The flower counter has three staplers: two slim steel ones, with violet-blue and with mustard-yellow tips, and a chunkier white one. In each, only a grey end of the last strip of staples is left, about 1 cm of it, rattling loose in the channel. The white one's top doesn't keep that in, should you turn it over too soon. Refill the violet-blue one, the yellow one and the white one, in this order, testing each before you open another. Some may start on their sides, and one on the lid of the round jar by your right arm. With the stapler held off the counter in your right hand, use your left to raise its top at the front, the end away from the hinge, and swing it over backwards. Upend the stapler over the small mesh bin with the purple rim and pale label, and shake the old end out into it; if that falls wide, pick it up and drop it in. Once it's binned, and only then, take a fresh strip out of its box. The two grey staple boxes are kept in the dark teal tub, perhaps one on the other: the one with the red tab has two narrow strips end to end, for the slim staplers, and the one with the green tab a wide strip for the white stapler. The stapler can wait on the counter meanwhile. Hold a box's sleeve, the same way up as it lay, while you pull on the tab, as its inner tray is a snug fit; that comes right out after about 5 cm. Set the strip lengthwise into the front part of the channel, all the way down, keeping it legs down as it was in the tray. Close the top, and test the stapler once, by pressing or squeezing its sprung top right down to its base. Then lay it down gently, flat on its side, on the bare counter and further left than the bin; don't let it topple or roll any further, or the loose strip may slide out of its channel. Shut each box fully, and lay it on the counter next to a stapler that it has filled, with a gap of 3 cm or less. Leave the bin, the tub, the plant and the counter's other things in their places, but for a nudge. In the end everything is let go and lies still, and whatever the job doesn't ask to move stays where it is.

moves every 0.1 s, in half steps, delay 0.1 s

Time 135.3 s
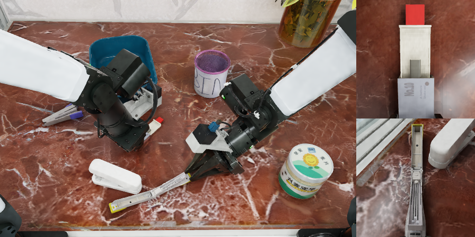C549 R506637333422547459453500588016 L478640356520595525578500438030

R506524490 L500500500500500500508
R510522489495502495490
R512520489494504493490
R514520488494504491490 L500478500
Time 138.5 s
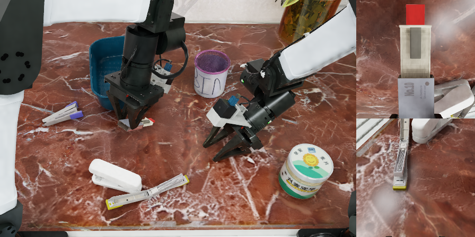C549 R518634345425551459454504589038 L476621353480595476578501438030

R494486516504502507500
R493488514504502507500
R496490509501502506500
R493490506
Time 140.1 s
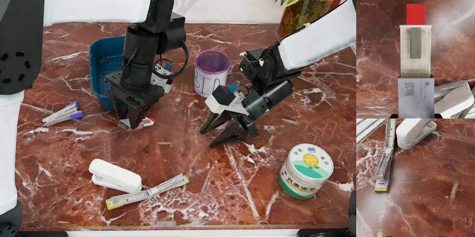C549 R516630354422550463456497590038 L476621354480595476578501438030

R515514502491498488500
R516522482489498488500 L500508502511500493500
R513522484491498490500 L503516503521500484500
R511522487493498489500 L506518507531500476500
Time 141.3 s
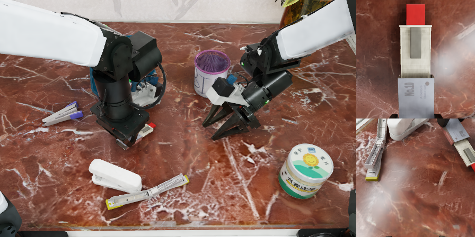C549 R518631357424552461455501589038 L474633351503600505578501438030

L534494543552500460500
L534500545541500467500
L534506543531500476500
L532506544524500482500
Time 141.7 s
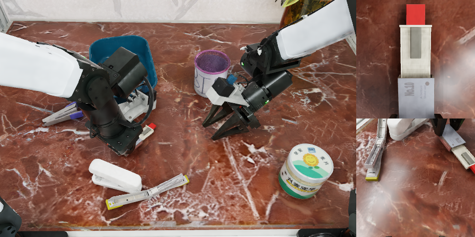C549 R518631357424553461455501589038 L474637351515597520579501438030

L525510535519500485500
L519508526514500490500
L516504523512500491500
L516502521510500491500
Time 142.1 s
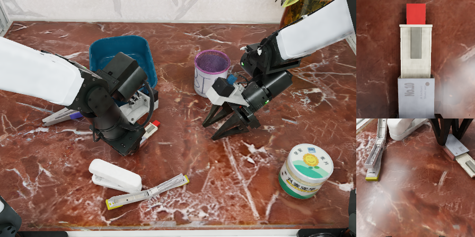C549 R518631357424553461455501589038 L476640353519595524579500438030

L513502519509500494500
L513500519509500494500
L513500519509500494500
L513500519509500494500
L513500519509500494500
L513500519509500494514
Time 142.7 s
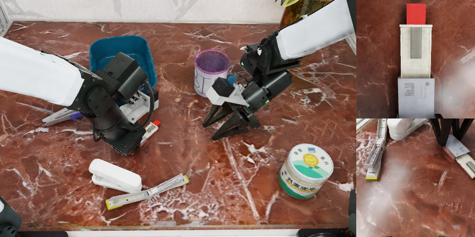C549 R518631357424553461455501589038 L476640353519595525579500438030

L513500519509500494510
L511498518509500494505
L510494514507500494500
L504494509505500497500
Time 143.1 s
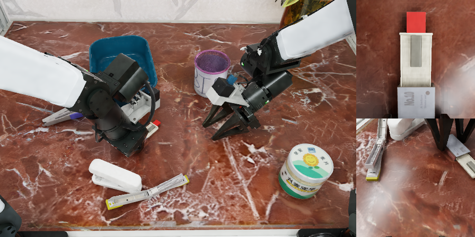C549 R518631357424552461455502589038 L477641355521594527579500438041

L503496505
L500496502
L497480497499500502500
L494462491495500505500
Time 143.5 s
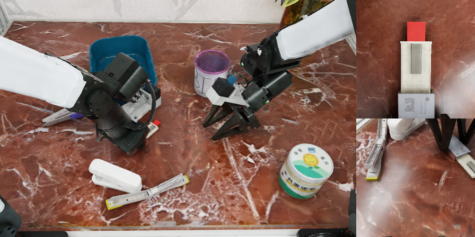C549 R518631357424552461455502589038 L478640356522593528579500438041

L504456501486500512500
L520450515481500515500
L529460524474500521495
L521484511468500527495
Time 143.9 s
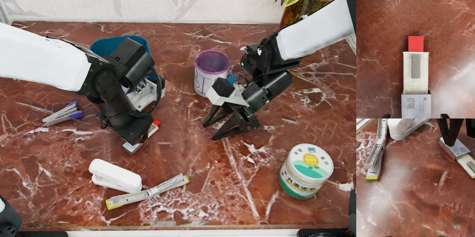C549 R518631357424552461455502589038 L481634359519595525578500438040

L502498491469500526495
L494496485471498524495
L493492487474498521495
L499490496478498518495
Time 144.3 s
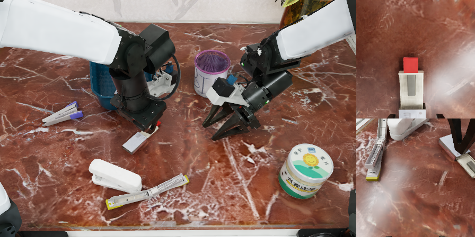C549 R518631357424552461455502589038 L484633362510599513578501437032

L500490498480498517495
L497490495482498517495
L495490495481498515495
L491490498483498515495
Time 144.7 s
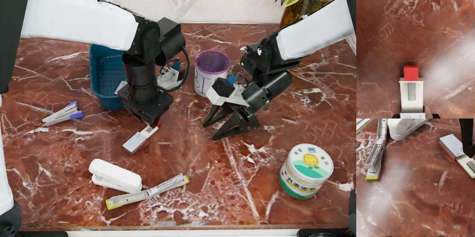C549 R518631357424552461455502589038 L486632364504600506578501437025

L488492495484498512495
L488494493488498511495
L487494489492498508495
L489494490493498506495
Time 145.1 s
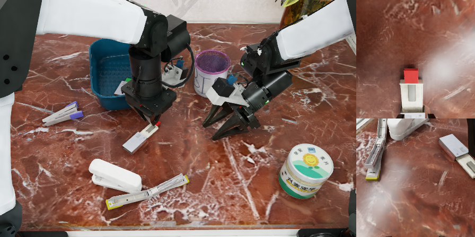C549 R518631357424552461455501589038 L487632364500600502577501437018

L492494494495498505500
L492494494495498505500
L493496496497498503500
L495498497
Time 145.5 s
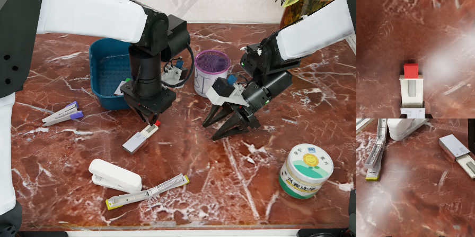C549 R518631357424552461455501589038 L486631364499600500577501437015

L497500497
hold
hold
hold
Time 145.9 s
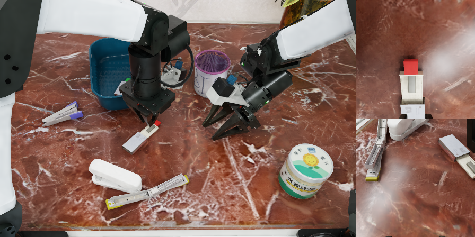C549 R518631357424552461455501589038 L485631363498600499578501437015

hold
L502514510
L501524514
L504530516500498502500
L504528517
L506522517
L506512515
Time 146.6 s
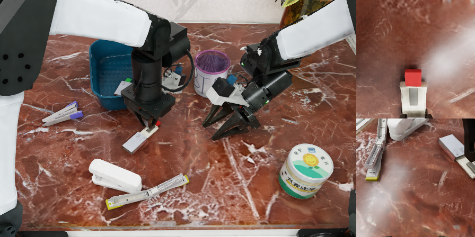C549 R518631357424552461455501589038 L485636364496600497578501438015

L506504515
L505500511
L502506510
L502512508
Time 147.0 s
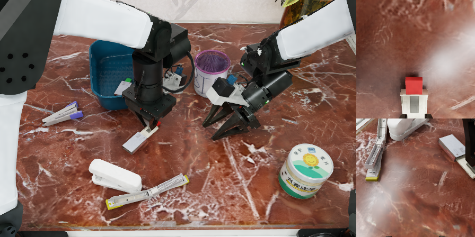C549 R518631357424552461455501589038 L486637365497600498578501438015

L502518508
L499518504
L499518502
L496518501
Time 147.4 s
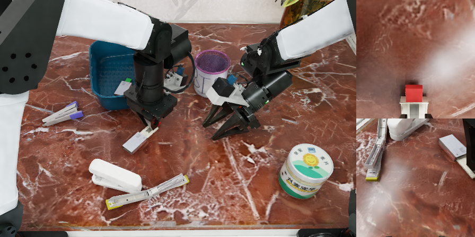C549 R518631357424552461455501589038 L487638366498600499578501438015

L496518499
L493516498
L493514496
L492512494
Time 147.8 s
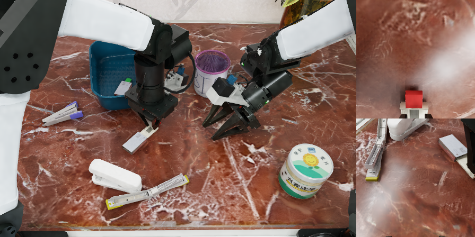C549 R518631357424552461455501589038 L487638366498600499578501438015

L490512494
L490512494
L493510496
L498504500
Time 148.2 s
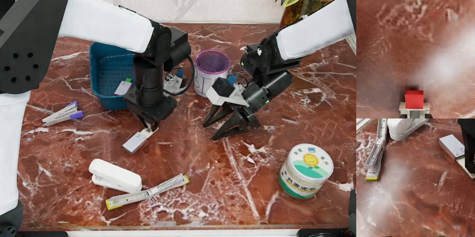C549 R518631357424552461455501589038 L486639366498600498578501438015

hold
hold
hold
hold
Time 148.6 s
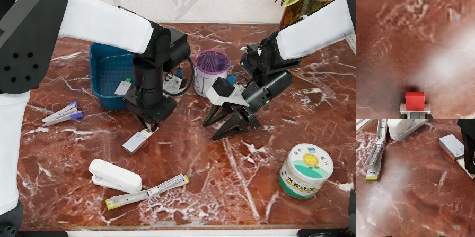C549 R518631357424552461455501589038 L486640366498600499578501438015

L498500499500502500495
L498500500500502500495
L498500500500500500495
L500500500500500500495
L500500500500500500495
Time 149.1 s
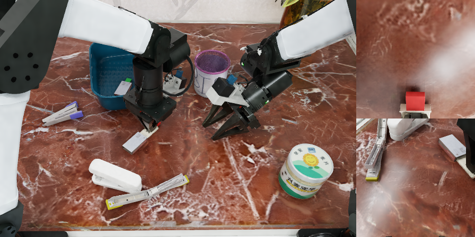C549 R518631357424552461455501589038 L486640366498600499578501438007

L500500500500500500495
L500500500500500500495
L500500500500500500495
L500494500500500500508
L500488500
L500470500
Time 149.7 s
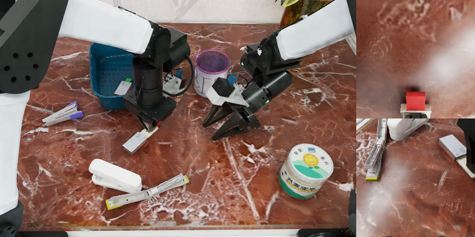C549 R518631357424552461455501589038 L486640366498600499579501438007

L500452500
L500452502
L503458505
L503466503
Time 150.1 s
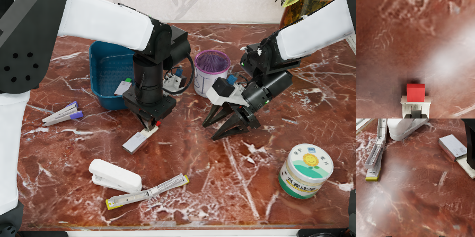C549 R518631357424552461455501589038 L485638365496600497578501438007

L503468505505502497500
L506468507505500497500
L506468509505500497500
L506470509505500495500
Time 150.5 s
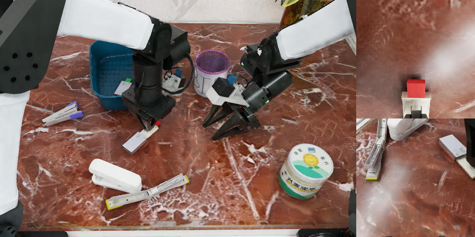C549 R518631357424552461455501589038 L485637365496600496578501438007

L506478507505500497500
L502490501
hold
hold
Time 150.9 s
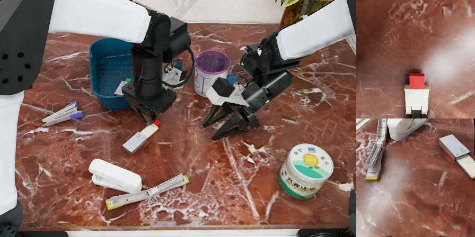C549 R518631357424552461455501589038 L486634366498600499578501438007

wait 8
L486468479503510495500
L473434459504520493500
L473410426506528490500
L482398405507530488500
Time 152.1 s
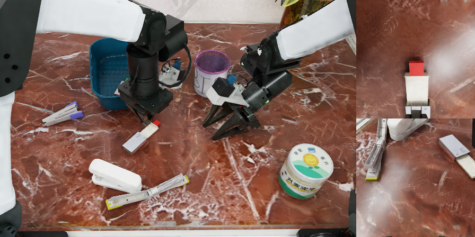C549 R518631357424552461455501589038 L483626362500600502575501434007

L495424396504530491500
L504454392499528496500
L506476402495524497500
L513494404495520497500
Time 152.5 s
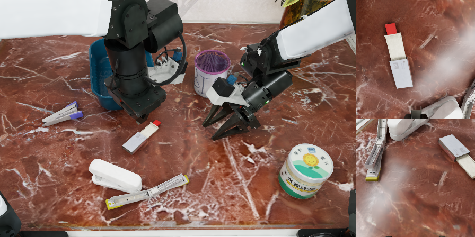C549 R518631357424552461455501589038 L484614348506600507564502423007

L522500406499520494500
L529504410500518494500
L538526429502516491500
L546544447501514489500
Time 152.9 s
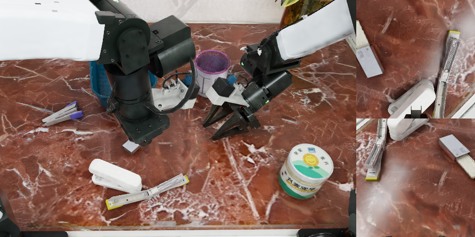C549 R518631357424552461455501589038 L487614335507600507554502416007

L548556461501512489500
L539542476502506491500
L537542491502504491500
L531546498500502494500
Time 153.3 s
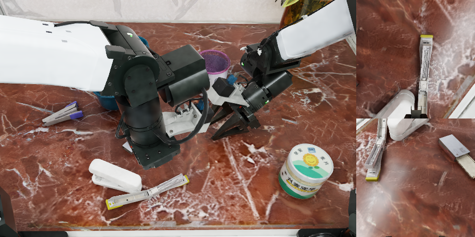C549 R518631357424552461455501589038 L493620329512599508547501412007

L525550500499502496500
L522546499499504496500
L520540497
L517534496
